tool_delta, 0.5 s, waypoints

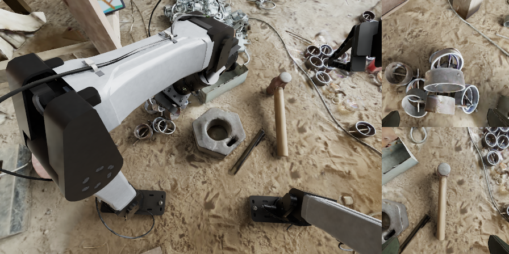R 309 235 229, 2 87 49, 100 -1 -2, 92. L -85 384 276, -57 77 30, 47 0 88, 92. Camera 542, -4 92 39, 100 4 0

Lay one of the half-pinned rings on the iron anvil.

L480501526504503504500
